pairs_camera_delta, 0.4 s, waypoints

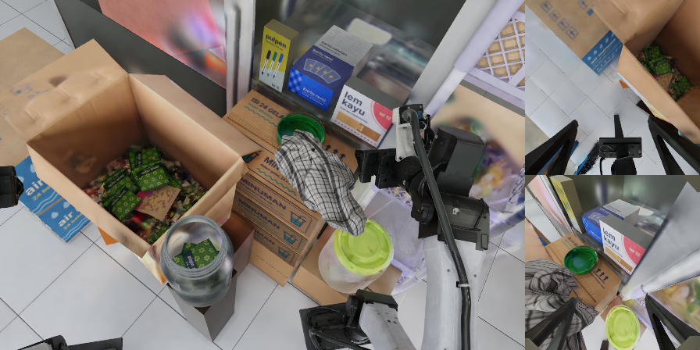R 234 -46 715, -19 -44 88, 98 -11 15, 92. L -459 27 609, -15 6 99, 98 -10 16, 92. Camera 1297, 8 -51 -86

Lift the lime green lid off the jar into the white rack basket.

R: position x=+15 y=+21 z=+12 rotation rx=-3.3 ry=-3.7 rz=+3.2 grip=-8 | L: position x=+20 y=-15 z=+13 rotation rx=+0.4 ry=-0.3 rz=+0.2
